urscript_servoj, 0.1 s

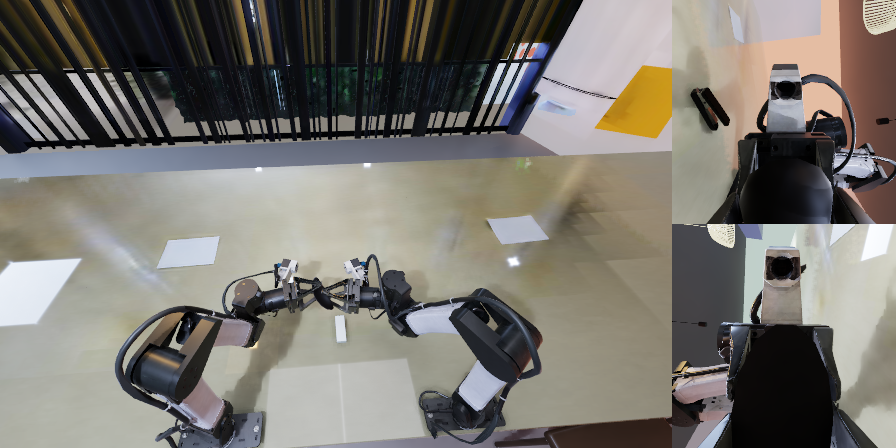R joints 35 98 35 60 -46 81, 268 27 192, 15 99 -3, 12 -4 -99, 58. L joints -20 98 28 74 60 -89, 285 54 193, 18 -98 4, -9 2 100, 56. Camera -79 22 861, 67 -4 -74, -6 -100 0
servoj([0.6154, 1.7177, 0.6145, 1.0523, -0.8031, 1.4176]) # right
rq_move(95) # right
servoj([-0.3410, 1.7024, 0.4885, 1.2901, 1.0548, -1.5518]) # left
rq_move(100) # left

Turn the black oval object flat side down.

servoj([0.6153, 1.7223, 0.6127, 1.0684, -0.8038, 1.4266]) # right
rq_move(32) # right
servoj([-0.3398, 1.7065, 0.4903, 1.2873, 1.0555, -1.5572]) # left
rq_move(121) # left
